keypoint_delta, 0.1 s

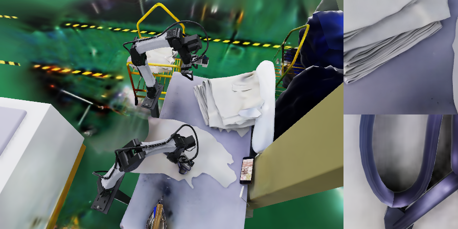R 28 1117 351, -3 100 -1, -54 -2 -84, 43. L 134 824 762, 44 88 -17, -33 -2 -95, 92. Camera 1143, 1 86 51, 100 -1 0

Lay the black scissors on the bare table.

R500501499503500504498500497 L500500500
